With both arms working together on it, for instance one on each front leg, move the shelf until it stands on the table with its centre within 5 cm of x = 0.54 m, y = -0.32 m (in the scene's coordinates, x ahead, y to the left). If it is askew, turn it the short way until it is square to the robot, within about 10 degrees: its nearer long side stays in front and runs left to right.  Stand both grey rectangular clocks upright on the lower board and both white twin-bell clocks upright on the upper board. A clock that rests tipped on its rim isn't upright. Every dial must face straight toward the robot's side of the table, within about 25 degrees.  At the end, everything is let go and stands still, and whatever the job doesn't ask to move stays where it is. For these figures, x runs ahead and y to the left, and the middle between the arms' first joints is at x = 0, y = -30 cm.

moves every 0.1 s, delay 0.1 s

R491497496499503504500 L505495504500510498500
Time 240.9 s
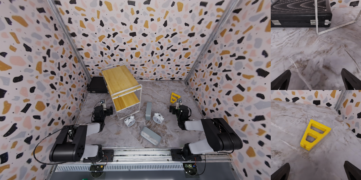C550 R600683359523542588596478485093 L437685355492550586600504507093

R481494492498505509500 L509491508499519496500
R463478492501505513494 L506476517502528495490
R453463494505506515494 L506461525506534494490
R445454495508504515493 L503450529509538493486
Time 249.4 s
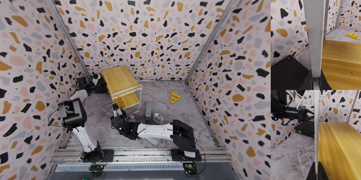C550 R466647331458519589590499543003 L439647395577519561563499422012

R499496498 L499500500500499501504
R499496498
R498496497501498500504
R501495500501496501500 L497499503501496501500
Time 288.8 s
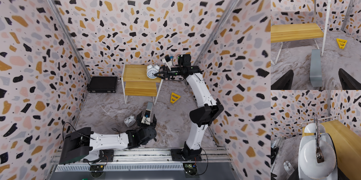C550 R536602376404525516520511597044 L525650323527523594596495474084

R502500505502498502490 L505495499501500497500
R502500505502498502490 L504495499501500497500
R502500504501498502490 L504496499501500497500
R503500504502498502490 L504497499501500497500
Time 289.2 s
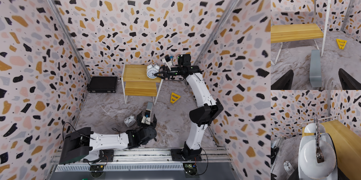C550 R536602376404525516519511597044 L526649323527523594596495474084

R502500503502498502490 L504497499501500497500
R503500503 L504497499
R502500503 L503497499
R502500503 L503498499
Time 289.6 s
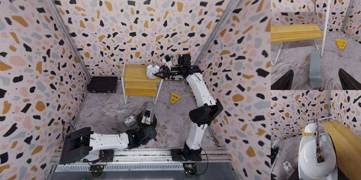C550 R536602376404524516519511597044 L526649323527523594596494474084

R502500503 L503498499
R502500503 L502498499
R502500503 L502499499
R502500503 L502499499
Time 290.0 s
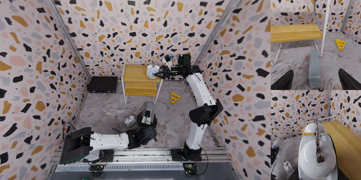C550 R536602376404524516519511598044 L526649323527522594596494473084

R502500503 L502499500
R502500503 L501499500
R501500503 L501498500
R501500502 L501498500
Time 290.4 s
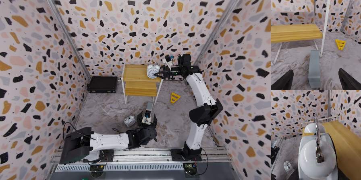C550 R536602377404523515518511598044 L526649323527522594596493473084

R500500502
R501500502 L501498500
R501500502 L501498499
R500500502 L501499500
R500500502
R500500502
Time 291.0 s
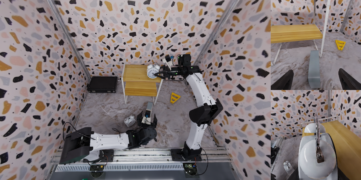C550 R536602377404523515518511598044 L526648323527522594596493474084

R500500502
R500500502
R501500502501499501528
R500500502501499501528
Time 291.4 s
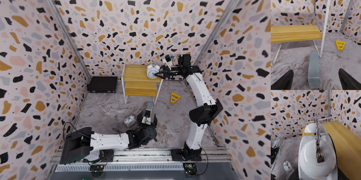C550 R536602377404523515518510598050 L527648323527521594596492474084

R500501502500500500521
R500503502
R501504502
R501504502
